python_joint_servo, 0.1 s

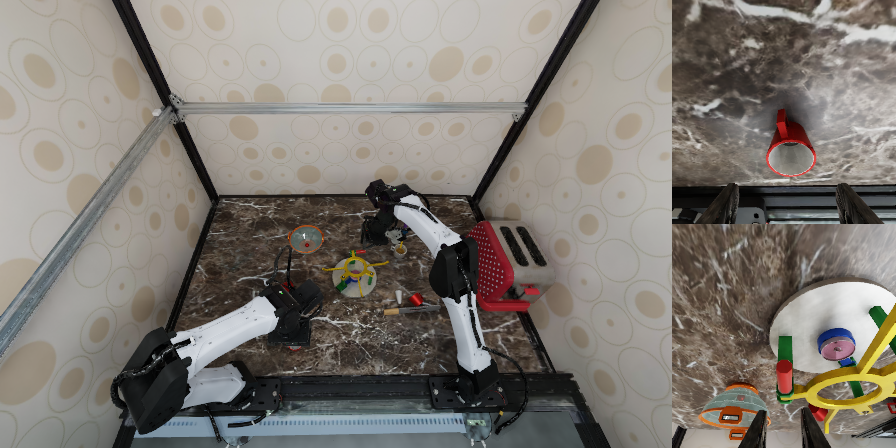R joints 25 134 129 -77 -18 111, 417 -49 117, -3 35 -94, -100 -9 -1, 24. L joints -46 71 44 -63 0 -44, 123 175 71, 0 0 -100, -4 -100 0, 63. Camera -120 66 885, 63 -2 -77, -2 -100 1
right.servo_j([0.431, 2.345, 2.257, -1.345, -0.320, 1.938])
right.gripper.move(0.024)
left.servo_j([-0.804, 1.238, 0.760, -1.091, 0.000, -0.772])
left.gripper.move(0.063)

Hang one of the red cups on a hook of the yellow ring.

left.servo_j([-0.809, 1.272, 0.700, -0.973, 0.002, -0.768])
left.gripper.move(0.064)
